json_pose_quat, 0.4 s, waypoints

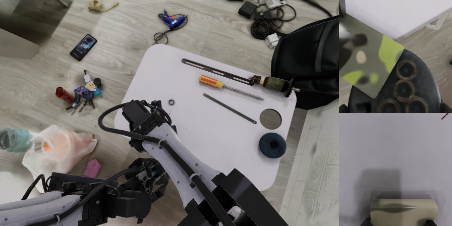R 202 -5 18, 5 -1 -100, 25 -97 2, 47. L 99 3 4, 45 -47 -76, -73 -68 -1, 86. Camera 141 -76 667, 23 9 -97, 12 -99 -6
{"right": {"position": [0.202, -0.005, 0.018], "rotation": [0.007, 0.992, 0.127, 0.024], "gripper": 0.047}, "left": {"position": [0.099, 0.003, 0.004], "rotation": [0.135, 0.860, -0.375, 0.319], "gripper": 0.086}}

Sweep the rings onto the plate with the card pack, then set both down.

{"right": {"position": [0.250, 0.005, 0.054], "rotation": [-0.004, 0.991, 0.124, 0.052], "gripper": 0.002}, "left": {"position": [0.098, 0.003, 0.004], "gripper": 0.045}}
